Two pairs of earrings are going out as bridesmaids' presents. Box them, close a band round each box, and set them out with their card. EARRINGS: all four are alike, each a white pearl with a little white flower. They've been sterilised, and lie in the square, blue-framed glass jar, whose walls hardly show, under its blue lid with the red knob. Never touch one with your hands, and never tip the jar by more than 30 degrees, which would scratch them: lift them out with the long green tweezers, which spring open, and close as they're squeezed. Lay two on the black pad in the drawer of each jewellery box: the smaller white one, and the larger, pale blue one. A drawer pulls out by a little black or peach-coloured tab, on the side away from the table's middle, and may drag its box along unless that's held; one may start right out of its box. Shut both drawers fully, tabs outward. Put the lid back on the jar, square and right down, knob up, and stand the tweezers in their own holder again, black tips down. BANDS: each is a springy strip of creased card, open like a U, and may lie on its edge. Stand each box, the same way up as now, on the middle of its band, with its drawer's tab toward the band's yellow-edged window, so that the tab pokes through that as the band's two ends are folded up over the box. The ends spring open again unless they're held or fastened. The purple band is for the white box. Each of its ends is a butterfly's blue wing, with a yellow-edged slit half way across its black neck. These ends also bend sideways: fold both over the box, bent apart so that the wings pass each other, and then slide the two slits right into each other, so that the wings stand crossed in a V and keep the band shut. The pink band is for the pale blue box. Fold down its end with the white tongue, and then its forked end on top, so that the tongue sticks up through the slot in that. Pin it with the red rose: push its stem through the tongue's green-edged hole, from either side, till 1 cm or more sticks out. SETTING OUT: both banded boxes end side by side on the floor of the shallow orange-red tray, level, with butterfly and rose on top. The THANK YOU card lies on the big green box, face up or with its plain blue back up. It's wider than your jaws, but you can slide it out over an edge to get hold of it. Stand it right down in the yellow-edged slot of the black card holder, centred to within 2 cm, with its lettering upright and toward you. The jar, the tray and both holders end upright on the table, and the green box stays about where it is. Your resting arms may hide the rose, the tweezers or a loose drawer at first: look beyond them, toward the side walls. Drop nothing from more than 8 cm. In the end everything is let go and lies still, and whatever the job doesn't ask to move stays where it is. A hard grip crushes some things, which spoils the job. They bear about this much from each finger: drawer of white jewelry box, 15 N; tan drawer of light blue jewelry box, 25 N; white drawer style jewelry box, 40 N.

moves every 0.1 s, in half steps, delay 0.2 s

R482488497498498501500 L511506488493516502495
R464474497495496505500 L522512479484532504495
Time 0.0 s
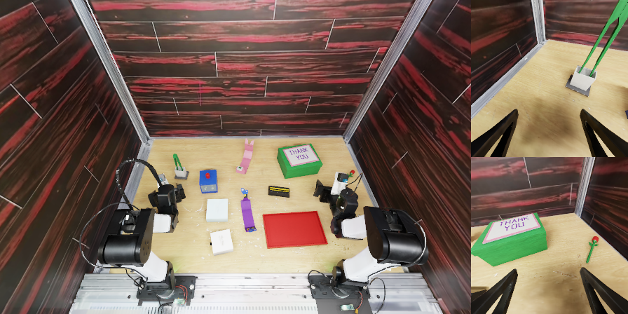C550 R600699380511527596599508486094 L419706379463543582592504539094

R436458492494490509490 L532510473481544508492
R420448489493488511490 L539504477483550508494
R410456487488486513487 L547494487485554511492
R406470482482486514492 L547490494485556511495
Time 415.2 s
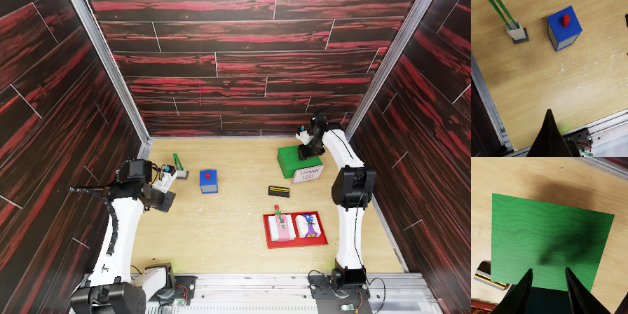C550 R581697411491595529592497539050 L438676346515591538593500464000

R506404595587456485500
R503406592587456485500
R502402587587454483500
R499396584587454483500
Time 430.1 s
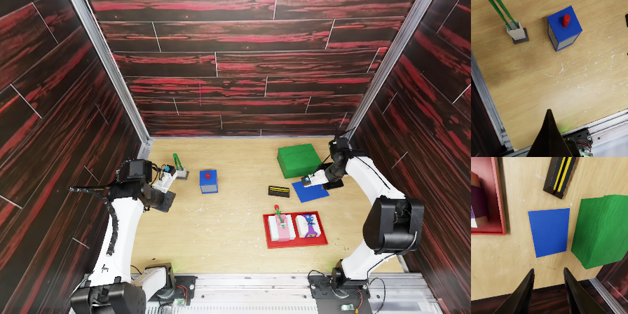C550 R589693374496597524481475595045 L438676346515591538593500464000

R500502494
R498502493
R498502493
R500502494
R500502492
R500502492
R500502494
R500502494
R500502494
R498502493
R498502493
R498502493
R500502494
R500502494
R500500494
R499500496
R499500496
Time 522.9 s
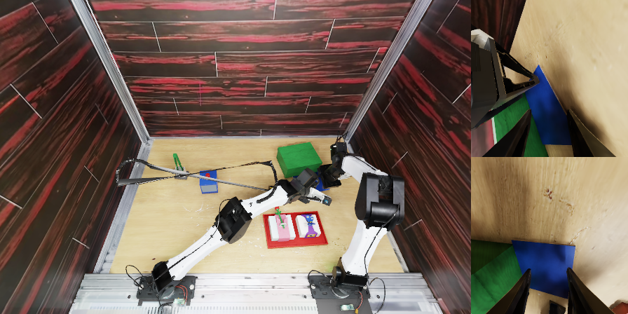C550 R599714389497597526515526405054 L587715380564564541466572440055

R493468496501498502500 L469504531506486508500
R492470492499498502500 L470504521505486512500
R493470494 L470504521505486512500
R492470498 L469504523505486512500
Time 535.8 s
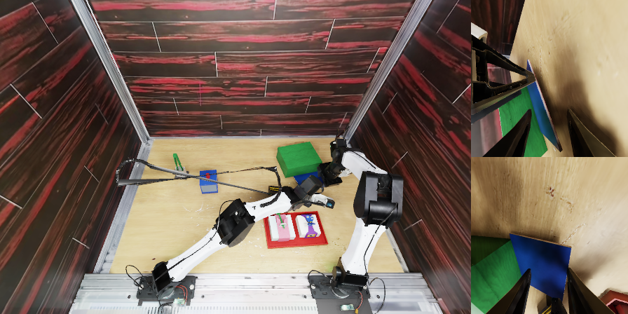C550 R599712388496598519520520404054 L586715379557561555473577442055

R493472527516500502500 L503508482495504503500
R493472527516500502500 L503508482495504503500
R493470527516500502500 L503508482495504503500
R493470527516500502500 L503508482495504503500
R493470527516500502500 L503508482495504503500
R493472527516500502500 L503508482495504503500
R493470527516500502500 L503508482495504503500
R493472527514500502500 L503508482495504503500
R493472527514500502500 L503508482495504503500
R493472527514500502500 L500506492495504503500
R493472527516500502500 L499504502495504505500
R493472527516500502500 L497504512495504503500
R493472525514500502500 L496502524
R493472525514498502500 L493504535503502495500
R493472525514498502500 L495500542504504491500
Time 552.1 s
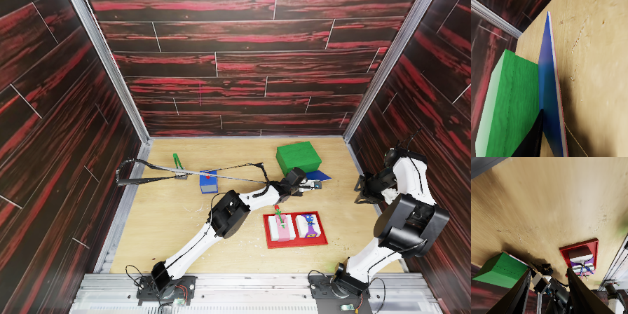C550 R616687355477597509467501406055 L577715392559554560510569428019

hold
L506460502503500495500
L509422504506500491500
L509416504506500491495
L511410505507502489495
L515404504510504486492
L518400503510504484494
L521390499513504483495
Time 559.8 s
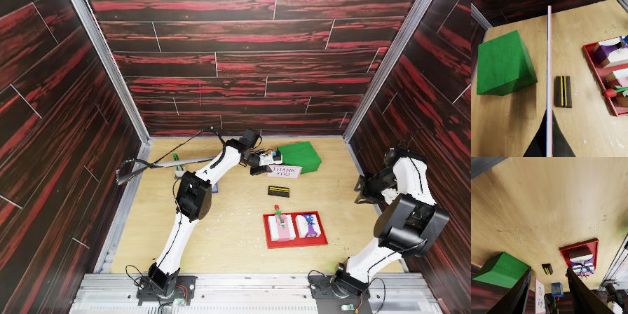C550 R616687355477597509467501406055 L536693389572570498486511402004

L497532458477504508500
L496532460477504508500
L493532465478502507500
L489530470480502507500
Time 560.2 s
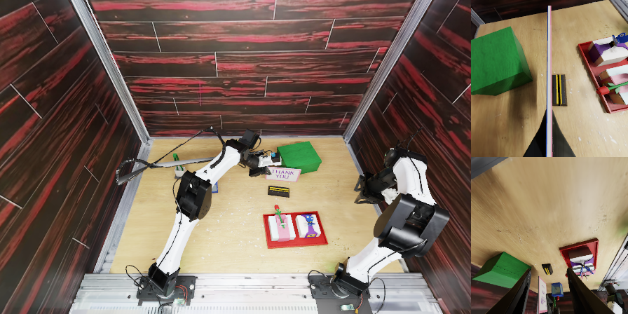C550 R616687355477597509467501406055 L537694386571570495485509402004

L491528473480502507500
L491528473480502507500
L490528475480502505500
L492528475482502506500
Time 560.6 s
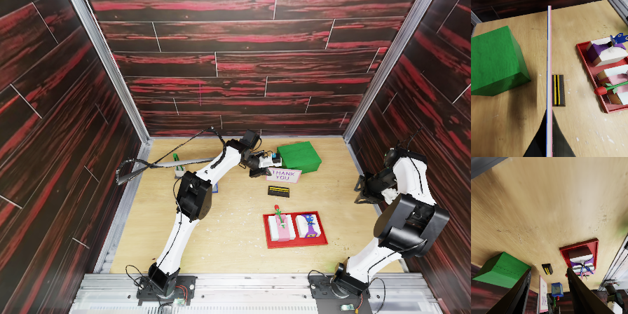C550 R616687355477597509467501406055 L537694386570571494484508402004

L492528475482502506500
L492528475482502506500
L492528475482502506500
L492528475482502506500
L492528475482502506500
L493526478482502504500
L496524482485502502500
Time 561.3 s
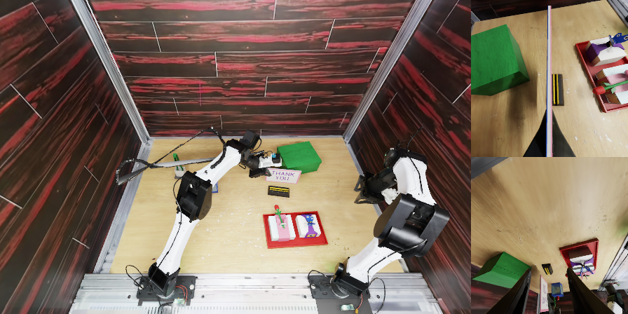C550 R616687355477597509467501406055 L536694385570571493484506401004

L497520487489502501500
L498514491492500500500
L500508494
L500508494
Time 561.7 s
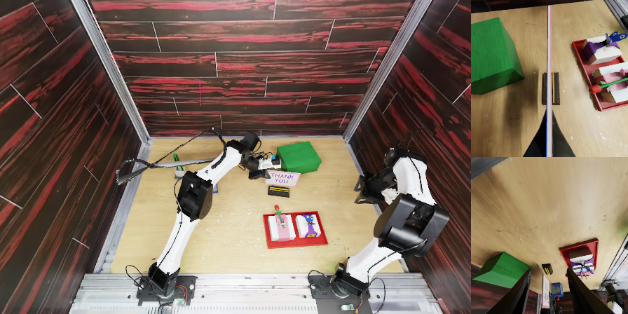C550 R616687355477597509467501406055 L536696384569572490484502401004

L500508494
L500508494
L500510494
L500510494
L500510494
L499508496
L499508496
L499506496
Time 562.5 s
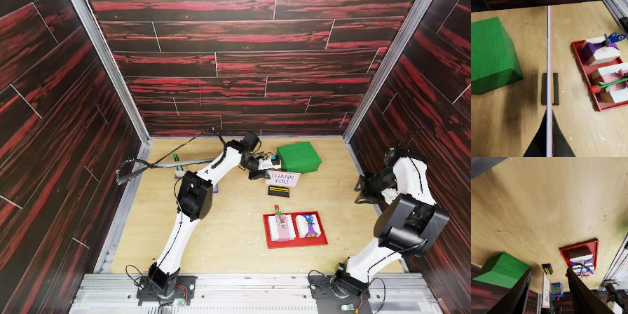C550 R616687355477597509467501406055 L536697383569572489484501401004

L499506496
L499506498
L499504498
L499504498
L499504498
L499504498
L499504498
L499506498
L499504498
L502522501500500500500
L505538503
L508544502501502502500
L512542501
L510538501
L506534500
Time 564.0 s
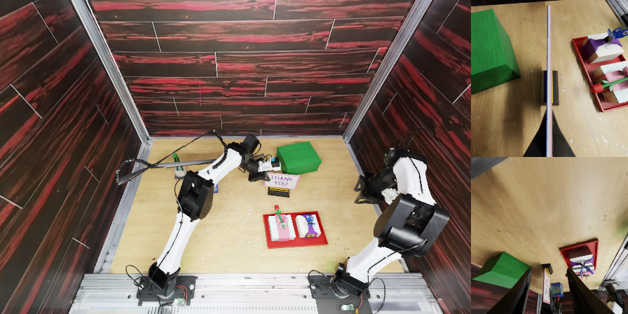C550 R616687355477597509467501406055 L536701383569572488483500401004

L503532505
L500532506
L497532510
L496534509
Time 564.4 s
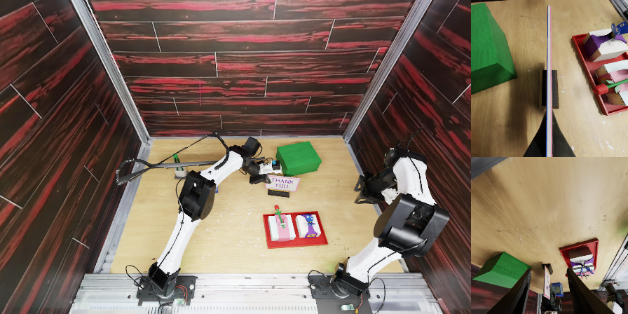C550 R616687355477597509467501406055 L537704382569572488483500401004

L495534511503498503500
L496536509
L497536510
L496542507
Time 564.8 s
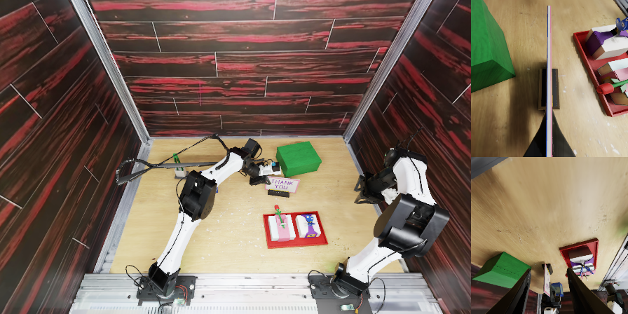C550 R616687355477597509467501406055 L537706383569571488483501402004

L492542506500498506500
L490542506500498506500
L487534503499496510500
L485526500497496512500
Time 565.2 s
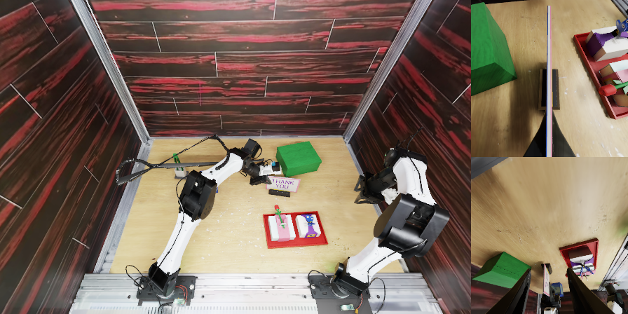C550 R616687355477597509467501406055 L538706383571570488482502402004

L484526500497496512500
L484528500497496512500
L484528500497496512500
L484528500497496512500
L484528500497496512500
L484528500497496512500
L485526500497496512500
L485526500497496512500
L486526498497498510500
L488524499497498510500
L488524497497498510500
L488524497497498510500
L488524499497498510500
L486526498497498510500
L486526498497498510500
L488524497497498510500
L488526497497498510500
L494512498498498506532
L500500500500500500532
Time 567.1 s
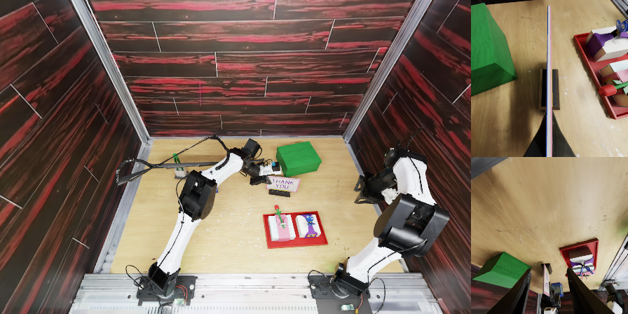C550 R616687355477597509467501406055 L538706383570571489483502402010

L504494501501502496519
L506490502502502494500
L506490502502502494500
L508490502502502494500
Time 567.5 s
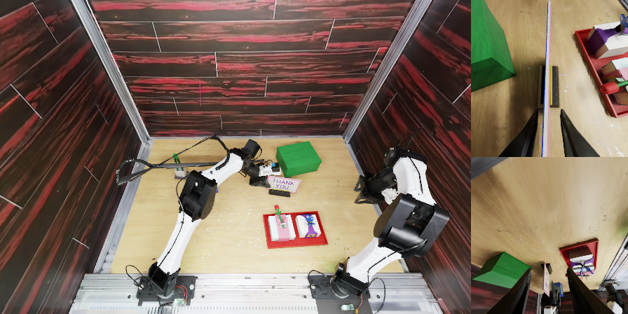C550 R616687355477597509467501406055 L537707383569572489483501401035

L508490502502502494500
L506490502
L506490502502502494500
L506490502502502494500
L508490502502502494500
L508490502502502494500
L508490502502502494500
L506490502502502494500
L508490502
L493478504
L480464505
L467452506
L454438509502502494500
L441422511504502493500
L433406511506502491500
L433394509509504490500
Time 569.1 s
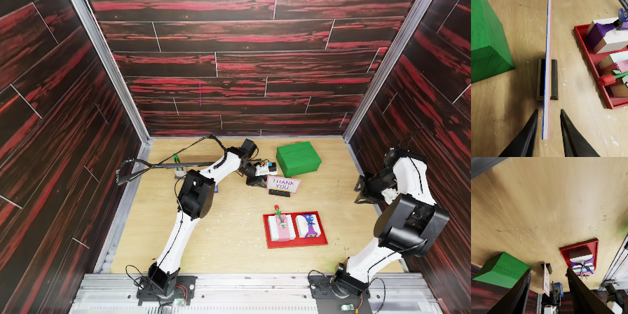C550 R616687355477597509467501406055 L529708384567573487484497401035

L434392508509506488500
L456412501509506490500
L480430497507506489500
L498440493507506489500
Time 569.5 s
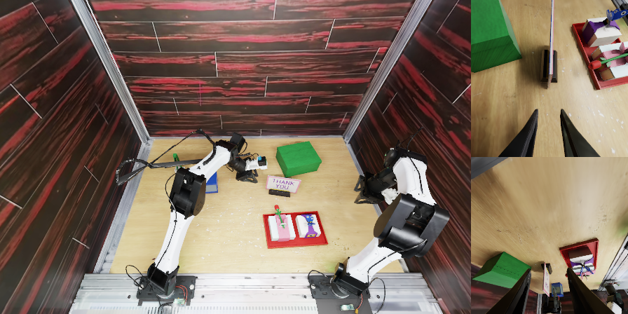C550 R616687355477597509467501406055 L519701386567573487485497401035

L505440495509506488500
L507440496509504488500
L507440498509504488500
L507440498509504488500
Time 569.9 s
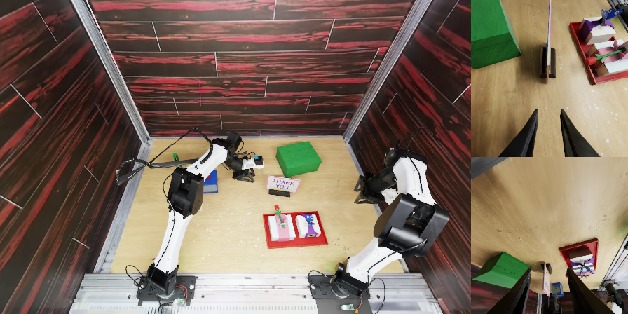C550 R616687355477597509467501406055 L519701386567573486484496401035

L507440498509504488500
L507440498509504488500
L506440500509504490500
L506442500509502490500
L506446500509502490500
L504454499508502492500
L504460499508502492500
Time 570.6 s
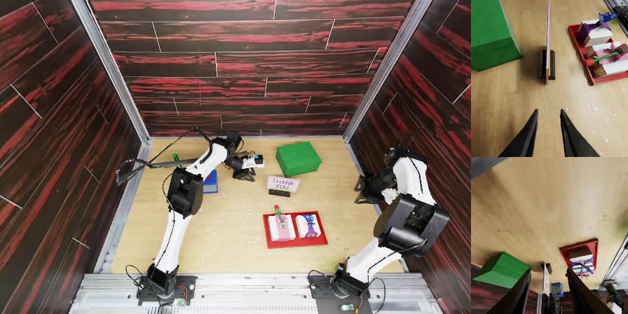C550 R616687355477597509467501406055 L519698386568572487483498401035

L504464499506502493500
L504466499506502493500
L504466499506502493500
L504466499506502493500
L504466499506502493500
L504466499506502493500
L504468499506502493500
L502474501505500495500
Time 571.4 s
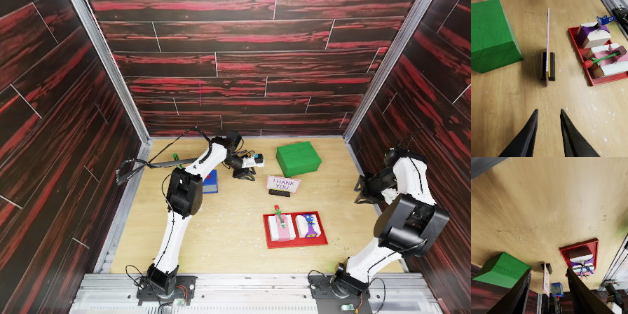C550 R616687355477597509467501406055 L519696386569571487483499402035

L502486501
hold
L501504502
L499506502
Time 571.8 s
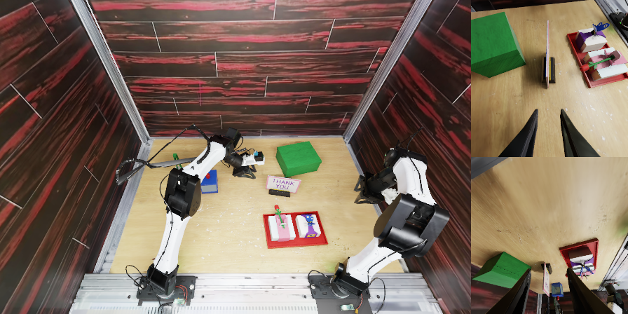C550 R616687355477597509467501406055 L520692386570570489482502402035

L501506502
L501506502
L501506502
L501506502
L501506502
L501506502
L499506502
L500506500
L500506500
L500506500
L498504499
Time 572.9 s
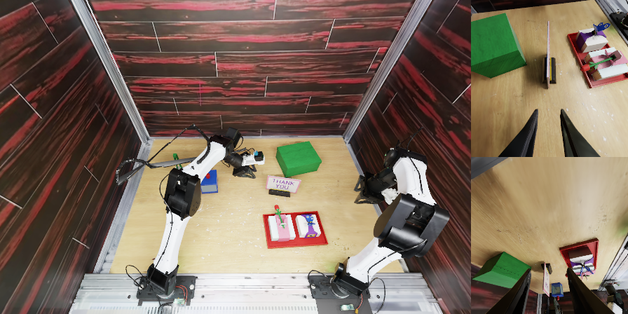C550 R616687355477597509467501406055 L520693386570570489482502402035

L500504500
L500504500
L500504500
L500504500
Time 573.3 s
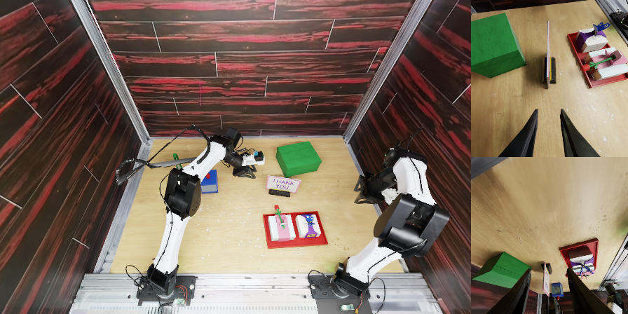C550 R616687355477597509467501406055 L520693386570570489482502402035

L500504500
L500504500
L498504499
L500504500
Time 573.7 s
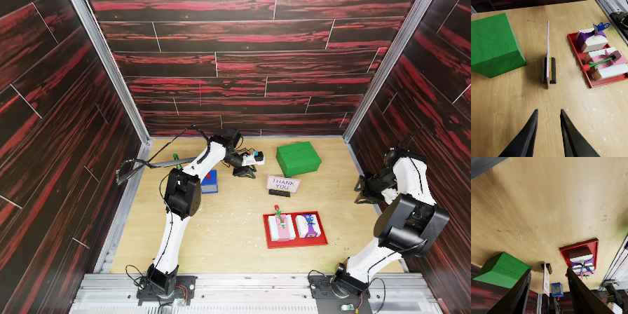C550 R616687355477597509467501406055 L520693386570570489482502402035

L500504500
L500504500
L498504499
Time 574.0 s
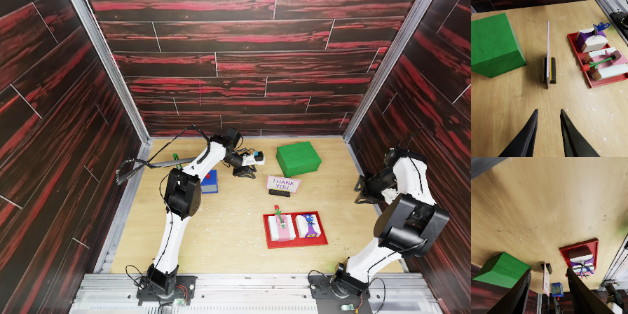C550 R616687355477597509467501406055 L520693386570570489482502402035

done
